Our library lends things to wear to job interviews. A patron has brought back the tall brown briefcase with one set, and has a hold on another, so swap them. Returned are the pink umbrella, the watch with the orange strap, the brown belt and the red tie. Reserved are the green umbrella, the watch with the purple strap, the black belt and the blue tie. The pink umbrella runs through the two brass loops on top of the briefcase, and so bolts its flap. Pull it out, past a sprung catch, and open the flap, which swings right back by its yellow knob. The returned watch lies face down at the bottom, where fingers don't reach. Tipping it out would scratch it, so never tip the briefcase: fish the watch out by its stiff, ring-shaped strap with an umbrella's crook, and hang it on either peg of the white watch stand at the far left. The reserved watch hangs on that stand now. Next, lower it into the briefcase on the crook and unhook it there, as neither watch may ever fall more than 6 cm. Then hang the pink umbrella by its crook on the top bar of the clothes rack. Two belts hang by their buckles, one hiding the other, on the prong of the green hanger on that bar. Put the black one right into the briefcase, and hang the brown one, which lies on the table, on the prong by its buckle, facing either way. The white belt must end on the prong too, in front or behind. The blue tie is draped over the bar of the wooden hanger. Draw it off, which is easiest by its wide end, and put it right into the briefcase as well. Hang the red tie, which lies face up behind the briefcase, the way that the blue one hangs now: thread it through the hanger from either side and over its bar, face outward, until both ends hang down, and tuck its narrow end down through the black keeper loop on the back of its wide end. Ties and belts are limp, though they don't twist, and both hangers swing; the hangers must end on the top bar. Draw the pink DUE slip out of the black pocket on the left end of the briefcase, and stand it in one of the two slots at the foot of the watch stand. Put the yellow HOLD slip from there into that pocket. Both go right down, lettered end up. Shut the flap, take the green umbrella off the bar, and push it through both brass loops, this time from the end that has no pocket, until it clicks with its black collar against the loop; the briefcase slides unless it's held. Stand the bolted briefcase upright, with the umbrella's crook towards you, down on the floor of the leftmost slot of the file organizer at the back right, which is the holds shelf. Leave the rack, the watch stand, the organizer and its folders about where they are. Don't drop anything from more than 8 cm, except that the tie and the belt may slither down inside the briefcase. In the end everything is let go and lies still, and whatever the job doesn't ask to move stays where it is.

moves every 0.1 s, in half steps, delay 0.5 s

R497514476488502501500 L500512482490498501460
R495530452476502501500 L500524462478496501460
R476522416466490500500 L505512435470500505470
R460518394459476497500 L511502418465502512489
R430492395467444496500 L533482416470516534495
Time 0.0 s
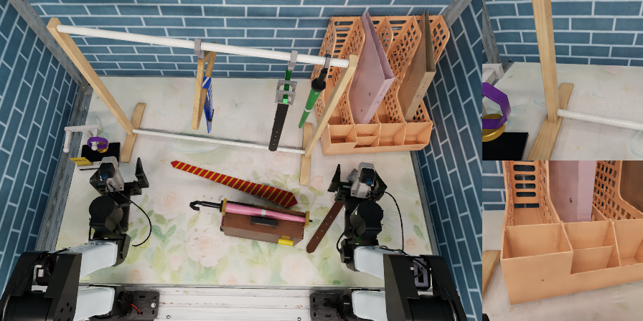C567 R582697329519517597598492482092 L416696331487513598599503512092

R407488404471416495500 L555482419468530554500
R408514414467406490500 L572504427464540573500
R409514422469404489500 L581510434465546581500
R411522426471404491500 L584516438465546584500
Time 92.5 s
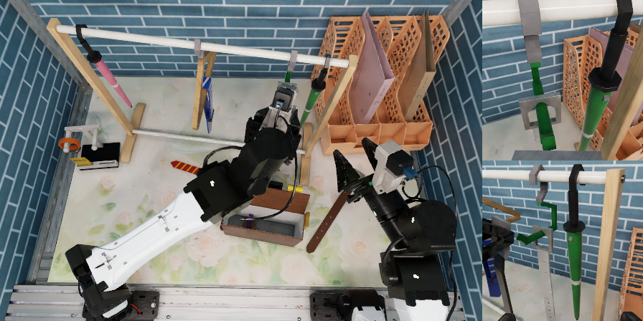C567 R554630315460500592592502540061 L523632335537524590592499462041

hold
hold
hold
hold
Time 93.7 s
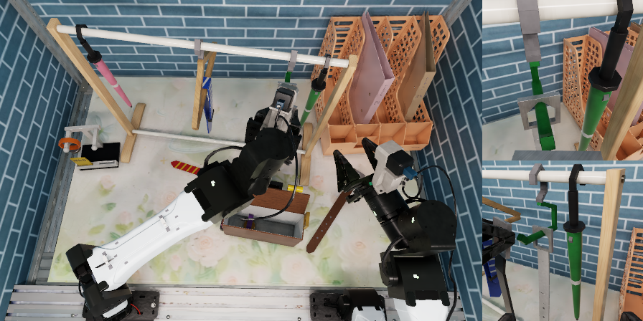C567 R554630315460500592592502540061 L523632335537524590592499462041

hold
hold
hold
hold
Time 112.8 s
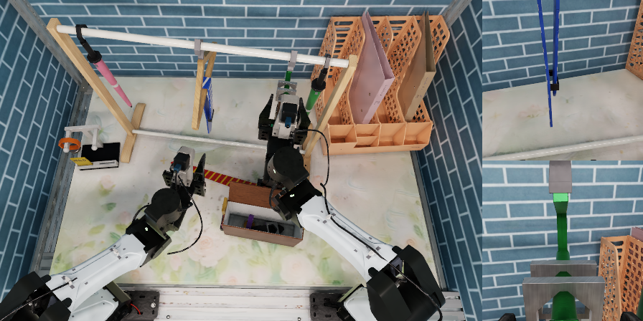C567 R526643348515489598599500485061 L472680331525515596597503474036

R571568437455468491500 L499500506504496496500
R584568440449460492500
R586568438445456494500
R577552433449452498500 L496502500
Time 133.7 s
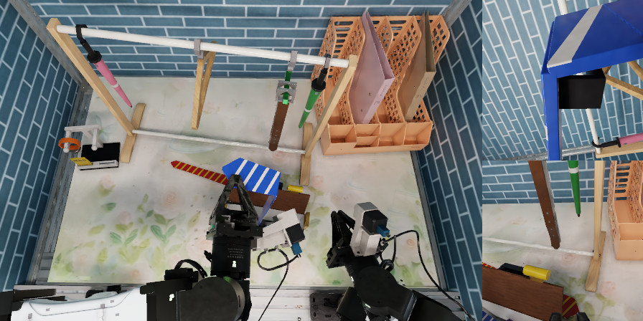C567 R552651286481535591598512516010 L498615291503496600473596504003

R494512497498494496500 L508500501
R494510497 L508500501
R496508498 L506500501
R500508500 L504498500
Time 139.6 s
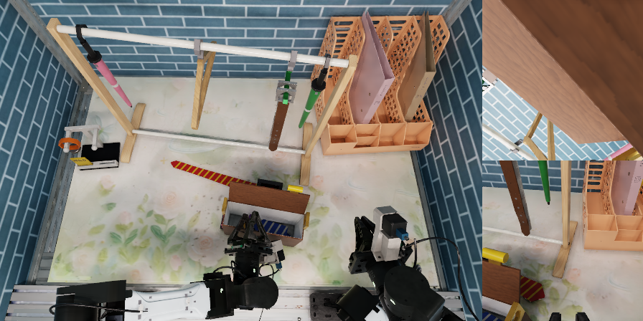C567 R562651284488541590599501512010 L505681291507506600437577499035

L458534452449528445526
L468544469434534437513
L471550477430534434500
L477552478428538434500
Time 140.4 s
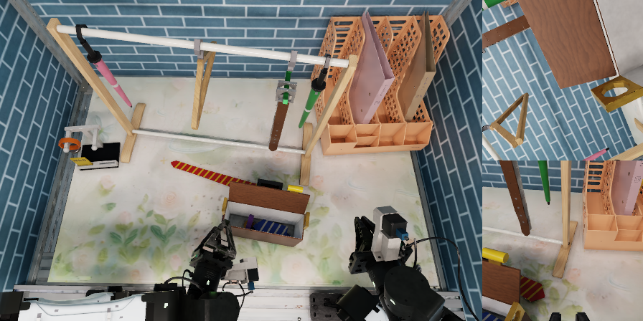C567 R562651284488541590599501512010 L487674282527526593466593484061

L507534453423560438500
L506538465419558445500
L505544471414560449500
L496548486413558460500
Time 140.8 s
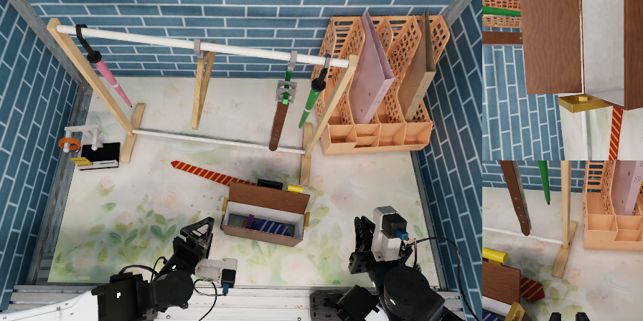C567 R562651284488541590599501512010 L482677282550539577492591460061

L491546493414556466500
L492542499422556469500
L495532507432554468500
L501544508446552470500
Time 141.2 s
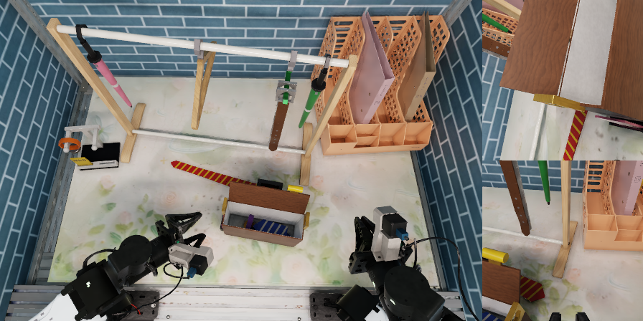C567 R562651284488541590599501512010 L476682285574544551511568427061

L505558507454548471500
L510548503469536475500
L510534503478524480500
L507502491490514485500
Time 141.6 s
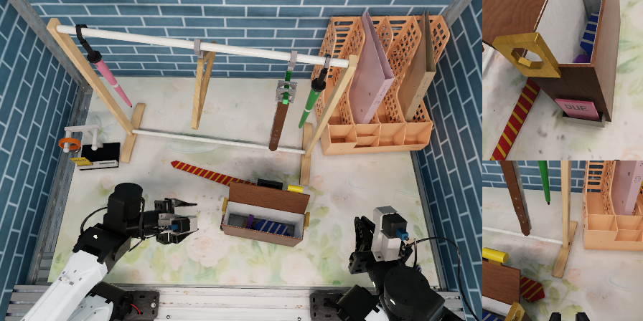C567 R562651284488541590599501512010 L471694292583552520505529404061

L505486489494508487500
L502482486495506489500
L502486486493504489500
L503486488493502489500
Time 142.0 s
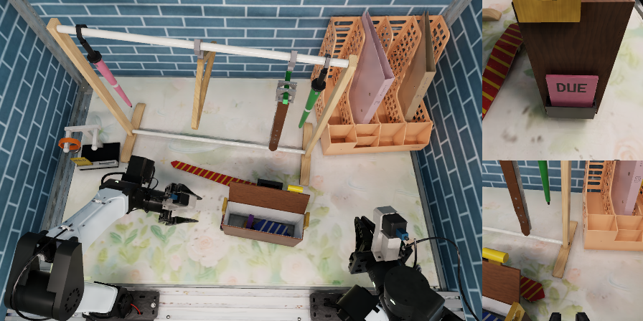C567 R562651284488541590599501512010 L471707298587548491487504401061

L503490488491502489500
L501492488491500493500
L501496492493500495500
L500496496
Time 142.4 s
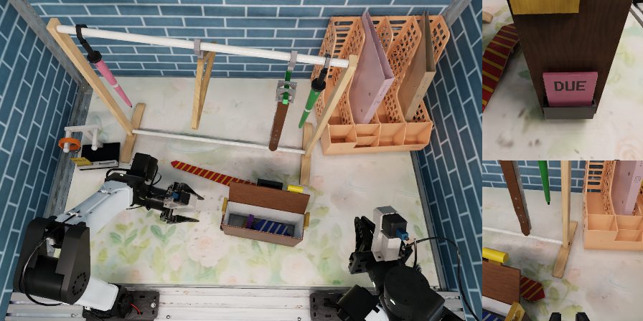C567 R562651284488541590599501512010 L472708299588546487483504402061

L500498496
L500502498
hold
hold
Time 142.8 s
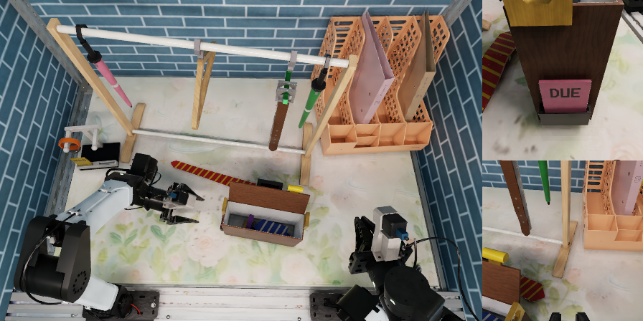C567 R562651284488541590599501512010 L472707298589543485483502402061

hold
hold
hold
hold
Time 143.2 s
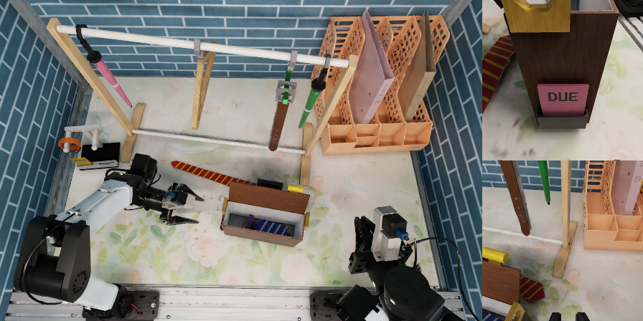C567 R562651284488541590599501512010 L472706297590541485483501402061

hold
L520510502501500492495
L543518505502498484495
L561526503501498478500
L573528504501498476500
L567526508502496484500
L560522511503494492500
L548504513505496493500
L540496512505500493500
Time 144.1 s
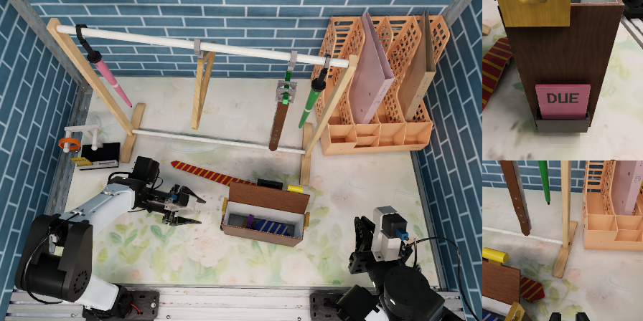C567 R562651284488541590599501512010 L476710295592537485483501401057

L524494515506498495500
L514496513
L509496509
L507498507
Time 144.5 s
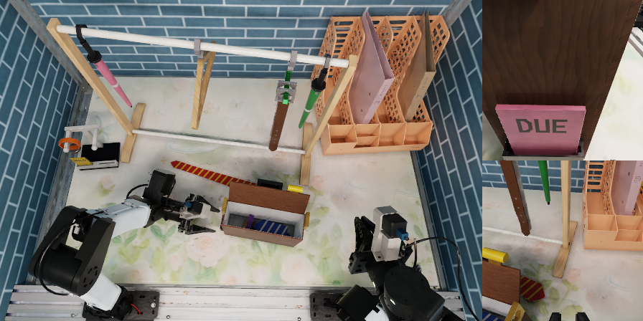C567 R562651284488541590599501512010 L484716292593532483483497402057

L507500505
L506500503
L504502504504500502495
L502502504502500502495
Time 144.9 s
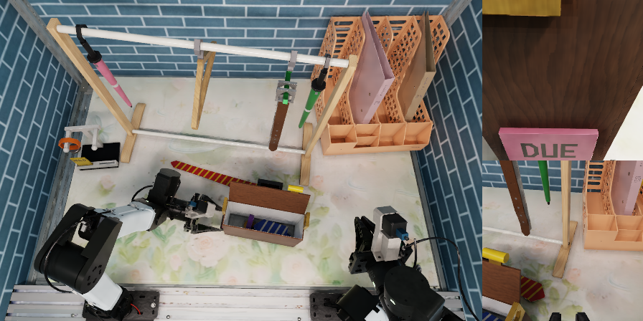C567 R562651284488541590599501512010 L487715293594530483483498402057

L500504504502500502494
L500504504502500502494
L500502504502498502494
L500502504502500502494
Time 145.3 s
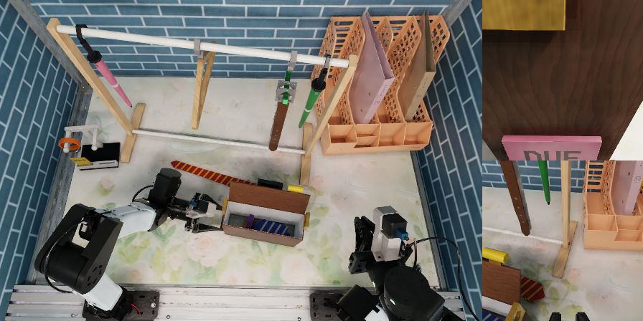C567 R562651284488541590599501512010 L488715293594529483483499402054

L500502502500500502494
L500500500500500500494
L500500500500500500495
L500500500500500500495
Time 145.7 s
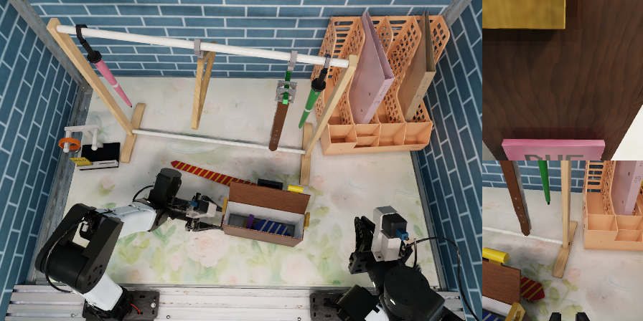C567 R562651284488541590599501512010 L488715294594530483483500401047

L504486504504500500507
L511470507508500499500
L509460505502500500500
L506450503498500502500
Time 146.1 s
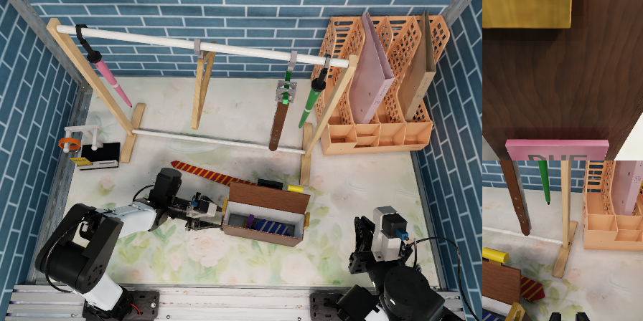C567 R562651284488541590599501512010 L488715294594530484483500401043

L504438502500500498500
L500432502504502496500
L498448498503502494500
L498464498
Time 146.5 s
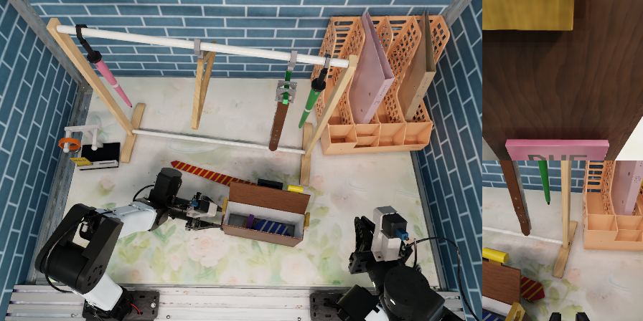C567 R562651284488541590599501512010 L488715294594531484483500401043

L498476496
L500476498503502494500
L500476500503502494500
L502474500505502493500
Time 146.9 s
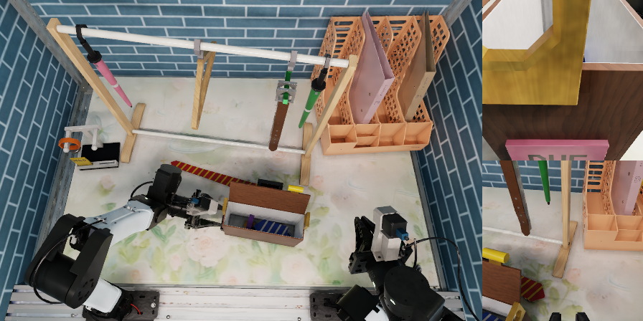C567 R562651284488541590599501512010 L488708294593532484483499401043

L502474502505502493500
L502476502505502493500
L502482500503502494500
L502488500
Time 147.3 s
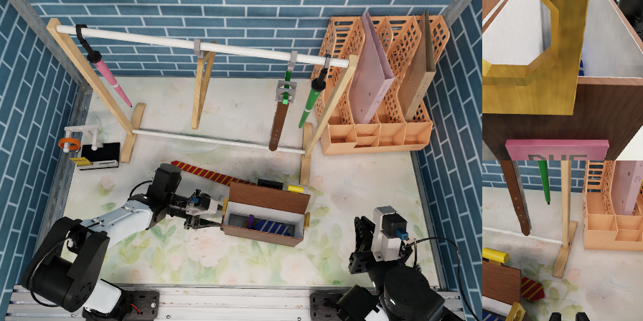C567 R562651284488541590599501512010 L488709294593533483483497401043

L502492502
L500494502
L500494502
L500494502
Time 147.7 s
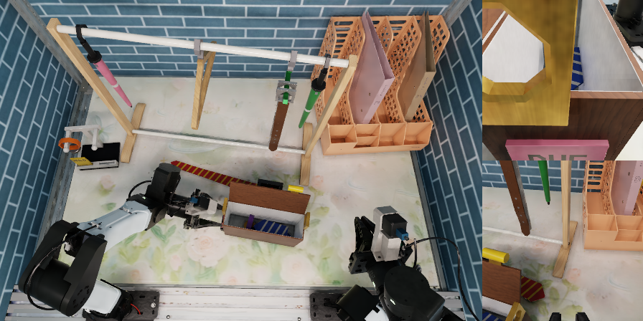C567 R562651284488541590599501512010 L488706293593532483483499402043

L500496502
L500496502
L502496502
hold
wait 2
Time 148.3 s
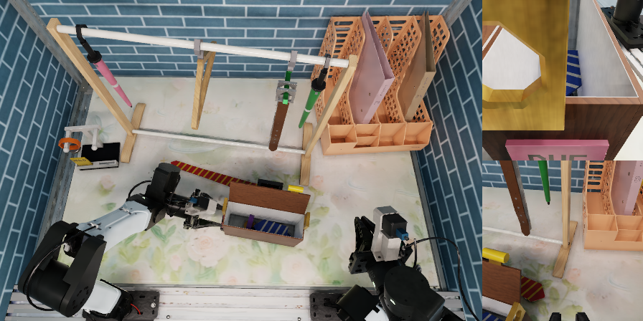C567 R562651284488541590599501512010 L488706293594531483482499402043

L483494492500502498500
L464490484496506498500
L443484498498500498500
L433488514498492502500
L419504513489470511500
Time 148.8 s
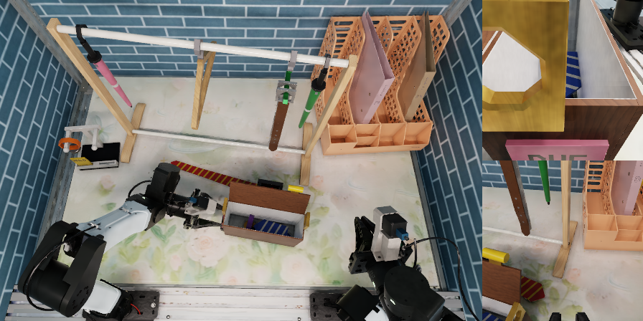C567 R562651284488541590599501512010 L488706293594530483482499402043

L409516510482452518500
L401516501476436519500
L402520507470424522500
L403518513472418519500
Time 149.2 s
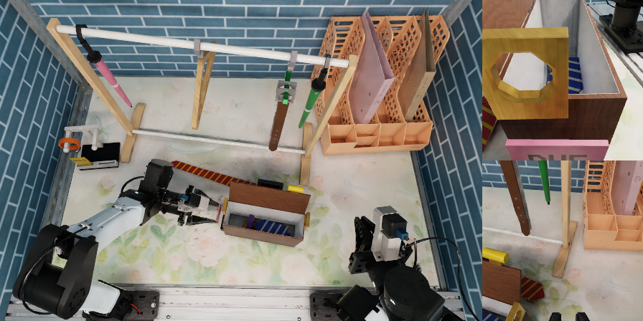C567 R562651284488541590599501512010 L483701296595528484483503402043

L402518519474416517500
L398524520472414515500
L395532518467412514500
L392536520471412513500
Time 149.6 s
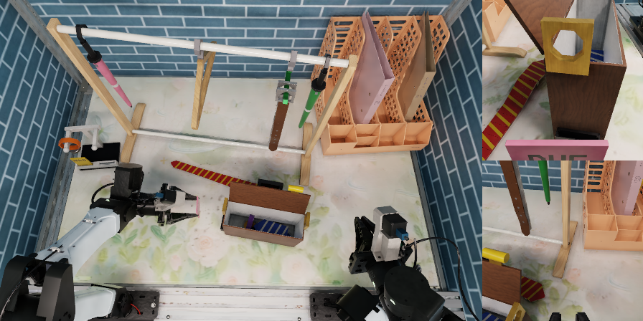C567 R562651284488541590599501512010 L469697298595529507506503400043

L386540523473412511500
L377538536483412508500
L369532547491412507500
L365536556499414508500
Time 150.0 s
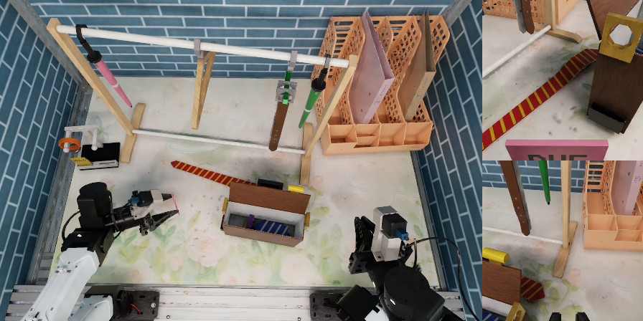C567 R562651284488541590599501512010 L455692300585533542544501410043

L362536564503416508500
L363536566511422507500
L363530568519428508500
L366528564523432509500
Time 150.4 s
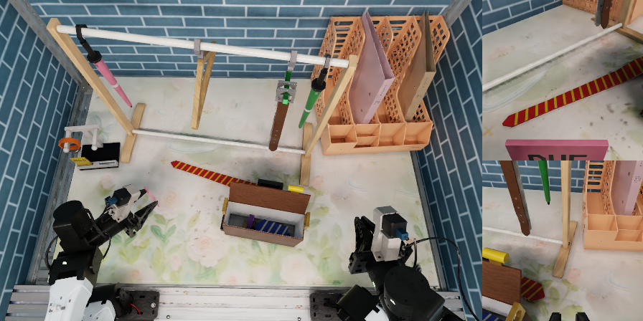C567 R562651284488541590599501512010 L440689304561535571575503434043

L370520561527436511500
L370516561529438511500
L368514561529438509500
L385526553519444508500
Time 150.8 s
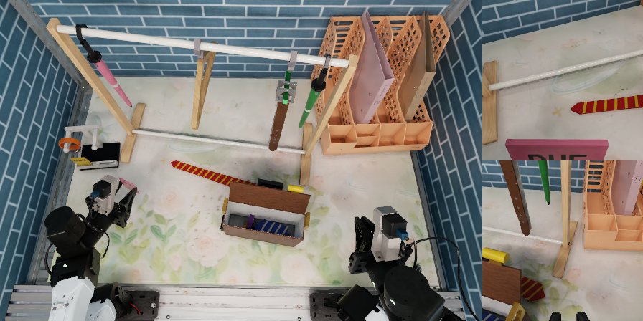C567 R562651284488541590599501512010 L423693312533533589593506463043

L401536550511450505500
L427518553509464507500
L450510556507472505500
L467512550502480504500
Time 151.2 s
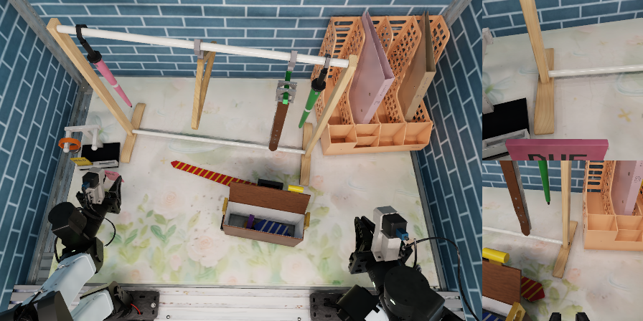C567 R562651284488541590599501512010 L407703322510530595599508488043

L477524547496484500500
L475526529494486503500
L475522513496488504500
L478522499494488505500
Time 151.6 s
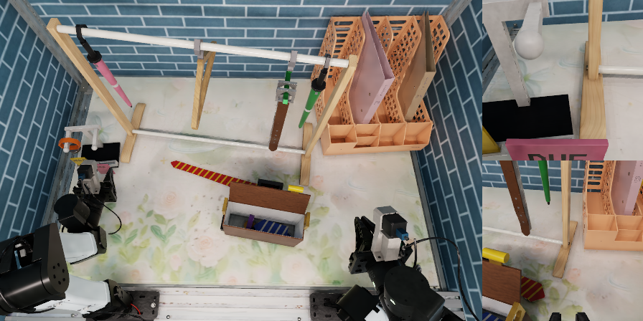C567 R562651284488541590599501512010 L396710333493527596600508505043

L479524494494486505500
L479524494494486505500
L479524494494486505500
L479524492492486503500
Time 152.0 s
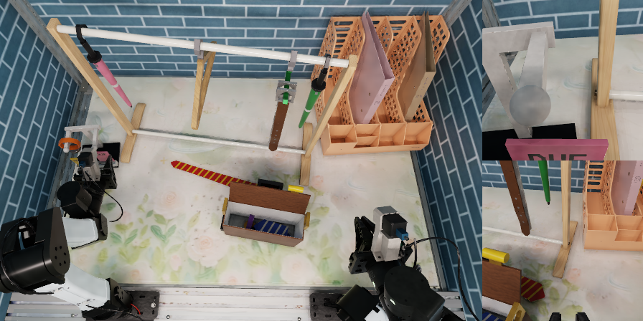C567 R562651284488541590599501512010 L395709340494524597600509504043

L479522492492486503500
L481520494494488503500
L487518493494492503500
L491514495496494502500
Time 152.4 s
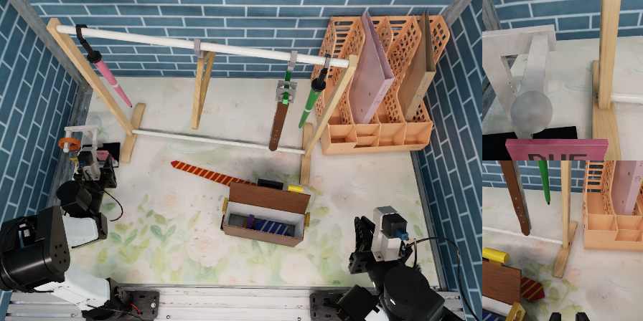C567 R562651284488541590599501512010 L395709340494524597599509504043

L496502496
hold
hold
L504502498
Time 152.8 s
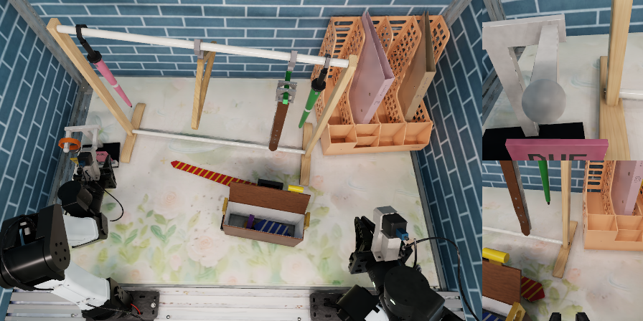C567 R562651284488541590599501512010 L394711340490525596599510508043

L504502498
L504502498
L504502498
L502502498
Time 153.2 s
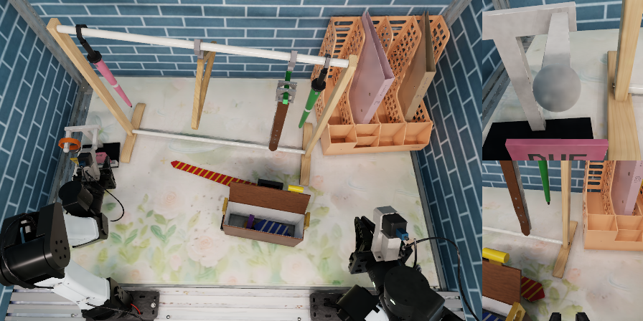C567 R562651284488541590599501512010 L392711340487526596599511510043

hold
hold
hold
L507512495498504500500
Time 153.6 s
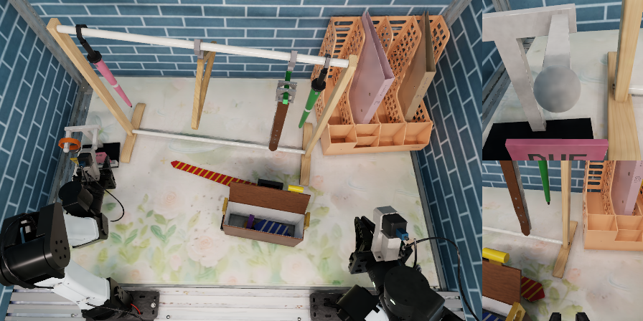C567 R562651284488541590599501512010 L392711340487526596599511510043

L513522490496506500500
L510518499498504500500
L505506509502504500500
L503508510
L501510510498502498500
L506518501496500496500
L509526493491498493500
